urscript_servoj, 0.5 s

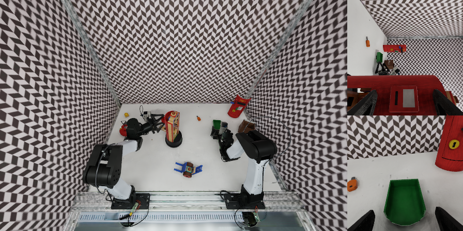R joints 10 120 31 75 15 4, 446 -268 39, 97 -9 -24, -10 -100 0, 84. L joints -5 96 41 57 54 -90, 399 140 207, 52 -86 1, -1 0 100, 77. Camera -44 66 797, 63 1 -78, 0 -100 -1
servoj([0.1775, 2.1003, 0.5483, 1.3147, 0.2702, 0.0718]) # right
rq_move(22) # right
servoj([-0.0838, 1.6781, 0.7154, 0.9873, 0.9478, -1.5722]) # left
rq_move(40) # left

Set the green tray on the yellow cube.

servoj([0.1668, 2.1381, 0.6017, 1.2738, 0.2611, 0.0648]) # right
rq_move(19) # right
rq_move(38) # left
